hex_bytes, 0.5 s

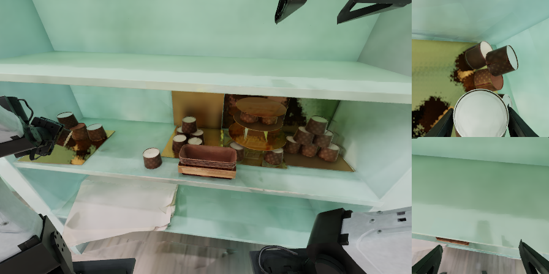R 154 -15 298, -3 55 83, 100 -2 4, 92. L -506 320 468, -37 46 81, 37 -73 58, 58. Camera 402, 1 56 83, 100 -2 0

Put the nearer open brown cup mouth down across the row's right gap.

80080080080080080000076E8D77CE77D999C3F61A
